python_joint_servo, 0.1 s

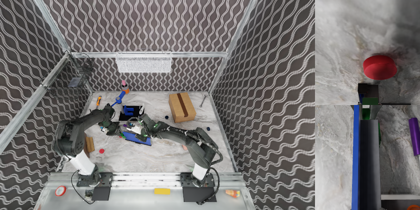R joints 51 100 66 -18 -16 -20, 247 71 109, 15 63 -76, 97 -24 0, 22. L joints -7 102 62 -53 24 -84, 278 201 47, -10 -39 -92, 98 -22 -1, 12. Camera -105 -61 883, 62 0 -79, 0 -100 1
right.servo_j([0.889, 1.754, 1.148, -0.312, -0.278, -0.351])
right.gripper.move(0.022)
left.servo_j([-0.130, 1.774, 1.075, -0.918, 0.419, -1.465])
left.gripper.move(0.012)

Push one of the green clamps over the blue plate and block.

right.servo_j([0.893, 1.762, 1.136, -0.348, -0.260, -0.347])
right.gripper.move(0.011)
left.servo_j([-0.205, 1.741, 1.073, -0.922, 0.313, -1.541])
left.gripper.move(0.000)
